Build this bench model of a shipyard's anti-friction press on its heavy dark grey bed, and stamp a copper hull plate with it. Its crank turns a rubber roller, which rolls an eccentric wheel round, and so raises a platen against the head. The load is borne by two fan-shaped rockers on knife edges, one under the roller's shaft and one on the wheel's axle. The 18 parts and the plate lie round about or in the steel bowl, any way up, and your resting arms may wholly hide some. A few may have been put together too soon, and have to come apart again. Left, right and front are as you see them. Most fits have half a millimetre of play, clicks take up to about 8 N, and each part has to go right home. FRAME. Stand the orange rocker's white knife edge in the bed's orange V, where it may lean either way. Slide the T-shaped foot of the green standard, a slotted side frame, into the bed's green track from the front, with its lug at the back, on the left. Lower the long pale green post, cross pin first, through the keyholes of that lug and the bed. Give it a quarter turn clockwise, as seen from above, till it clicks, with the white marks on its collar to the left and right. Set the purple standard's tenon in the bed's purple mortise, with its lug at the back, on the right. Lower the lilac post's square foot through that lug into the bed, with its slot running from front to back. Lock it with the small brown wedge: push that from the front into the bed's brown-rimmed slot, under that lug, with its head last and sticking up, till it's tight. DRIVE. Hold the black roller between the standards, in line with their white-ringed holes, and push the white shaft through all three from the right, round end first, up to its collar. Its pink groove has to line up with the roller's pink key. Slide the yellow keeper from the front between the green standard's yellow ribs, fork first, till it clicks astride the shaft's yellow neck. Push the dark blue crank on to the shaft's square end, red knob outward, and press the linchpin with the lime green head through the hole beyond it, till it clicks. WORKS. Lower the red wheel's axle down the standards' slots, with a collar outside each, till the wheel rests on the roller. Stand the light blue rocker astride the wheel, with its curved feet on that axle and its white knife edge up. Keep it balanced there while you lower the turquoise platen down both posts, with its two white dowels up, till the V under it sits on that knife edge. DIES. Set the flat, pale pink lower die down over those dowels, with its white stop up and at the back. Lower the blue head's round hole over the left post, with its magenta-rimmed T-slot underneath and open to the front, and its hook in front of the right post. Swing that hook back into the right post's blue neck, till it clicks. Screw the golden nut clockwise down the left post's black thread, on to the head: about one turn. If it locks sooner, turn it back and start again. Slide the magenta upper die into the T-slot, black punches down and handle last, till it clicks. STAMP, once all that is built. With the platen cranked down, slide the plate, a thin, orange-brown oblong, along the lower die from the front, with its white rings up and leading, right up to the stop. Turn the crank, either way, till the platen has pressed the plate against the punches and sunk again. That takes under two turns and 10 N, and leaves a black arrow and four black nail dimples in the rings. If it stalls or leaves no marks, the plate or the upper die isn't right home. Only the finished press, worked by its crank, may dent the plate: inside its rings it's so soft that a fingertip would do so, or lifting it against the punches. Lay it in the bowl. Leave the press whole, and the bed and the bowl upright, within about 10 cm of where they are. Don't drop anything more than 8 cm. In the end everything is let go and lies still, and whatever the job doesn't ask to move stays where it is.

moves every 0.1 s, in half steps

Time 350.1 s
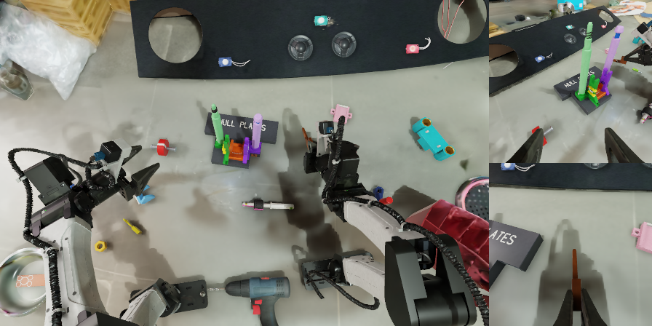C572 R547689326482559579598506518008 L445652304564534568573500431060

R454502378454560498493
R453494391469564492493
R448502411489562491493
R446502427507560489493
R429520441528550489493
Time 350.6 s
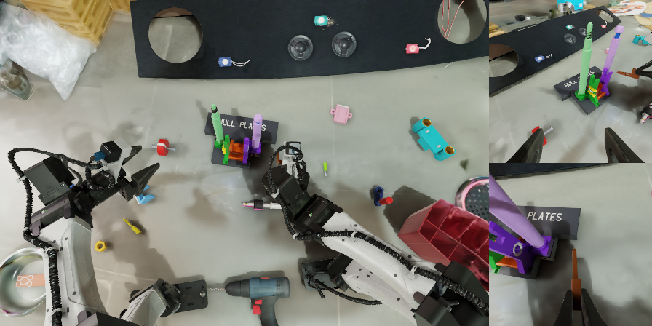C572 R523683306495565575600509499008 L445652304564534568573500431060

R411534451541544491493
R421554470541536491493
R432556492541530495493
R462542517532524498492
R479534526525518497492
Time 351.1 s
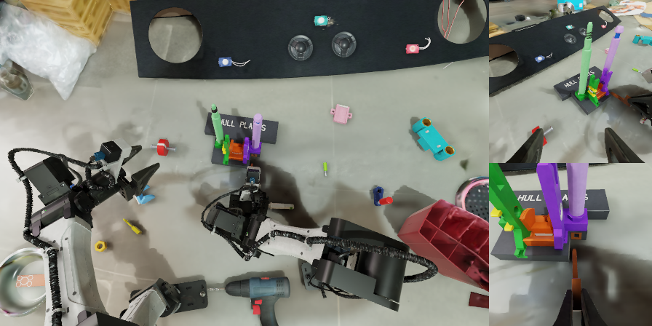C572 R504695300507553584599504489008 L445652304564534568573500431060

R499518526517512494492
R509512525511508491492
R515508524507506491492
R515508524507506493492
R516508520505506491492
